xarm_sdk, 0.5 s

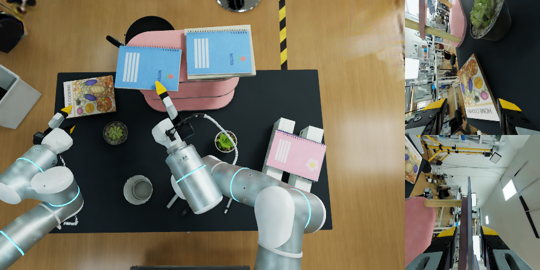R 952 76 365, 86 50 0, 0 0 100, 45. L 918 473 100, 75 -25 -61, -58 20 -79, 90. Camera 645 -67 1207, 18 0 -98, 2 -100 0
right.set_servo_cartesian([952.1, 76.2, 364.5, 90.0, 0.3, 120.3])
right.set_gripper_position(271)
left.set_servo_cartesian([917.9, 473.3, 100.1, -127.9, 0.2, -108.7])
left.set_gripper_position(546)

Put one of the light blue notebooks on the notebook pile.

right.set_servo_cartesian([945.1, 63.6, 406.6, 90.3, -0.4, 119.7])
right.set_gripper_position(0)
left.set_servo_cartesian([917.9, 473.5, 100.1, -127.9, 0.1, -108.7])
left.set_gripper_position(545)
